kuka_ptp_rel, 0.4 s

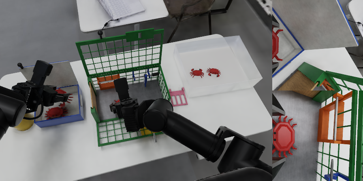R joints -31 -6 49 -78 -69 39 -59, 521 27 58, 61 3 -79, 5 -100 0, 75. L joints -63 48 -76 -71 55 37 -23, 603 270 118, 44 -39 -81, -66 -75 0, 64. Camera 153 62 863, 46 -11 -88, -24 -97 0

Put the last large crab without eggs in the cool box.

R: PTP_REL {A1 -0.06, A2 -0.01, A3 0.08, A4 -0.01, A5 -0.12, A6 -0.05, A7 -0.09}
R: GRIP(75.7)
L: PTP_REL {A1 1.26, A2 -1.85, A3 -0.48, A4 3.13, A5 -0.88, A6 -2.28, A7 -0.36}
L: GRIP(57.0)
